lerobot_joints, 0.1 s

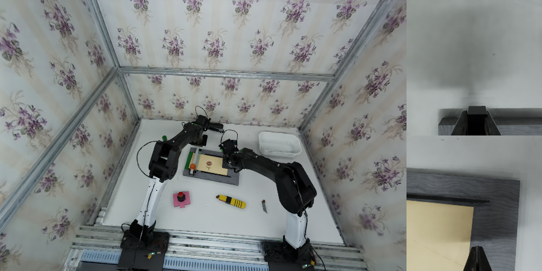R joints 37 115 81 -34 17 36, 392 -66 61, 47 -2 -88, -4 -100 0, 0. L joints -21 139 118 -46 -6 -13, 530 119 46, 39 -5 -92, -12 -99 0, 18. Camera -127 58 889, 65 4 -76, 7 -100 1
{"right_j1.pos": 36.6, "right_j2.pos": 115.4, "right_j3.pos": 81.0, "right_j4.pos": -34.0, "right_j5.pos": 17.2, "right_j6.pos": 36.5, "right_grip.pos": 0, "left_j1.pos": -21.4, "left_j2.pos": 139.2, "left_j3.pos": 118.1, "left_j4.pos": -46.4, "left_j5.pos": -5.9, "left_j6.pos": -13.3, "left_grip.pos": 19}

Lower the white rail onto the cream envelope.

{"right_j1.pos": 36.6, "right_j2.pos": 115.4, "right_j3.pos": 81.0, "right_j4.pos": -34.0, "right_j5.pos": 17.2, "right_j6.pos": 36.5, "right_grip.pos": 0, "left_j1.pos": -21.4, "left_j2.pos": 139.3, "left_j3.pos": 118.7, "left_j4.pos": -47.5, "left_j5.pos": -5.4, "left_j6.pos": -13.0, "left_grip.pos": 16}
